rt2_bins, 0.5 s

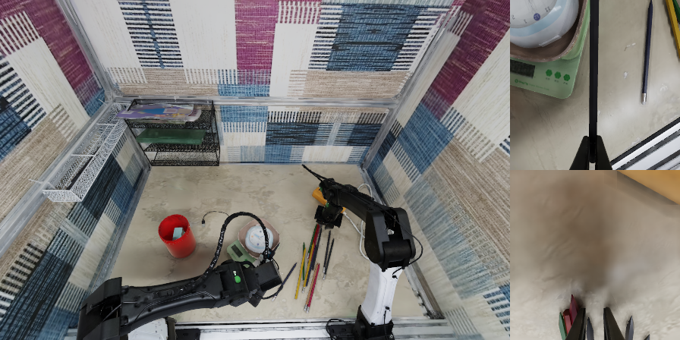R 383 -271 13, 1 -2 -100, -43 -90 1, 16. L 139 41 111, 34 -17 -93, -61 -79 -8, 5. Camera -70 57 872, 67 -4 -74, -3 -100 2

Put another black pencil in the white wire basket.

0 119 132 128 128 128 128 214 158 220 190 135 89 170 255
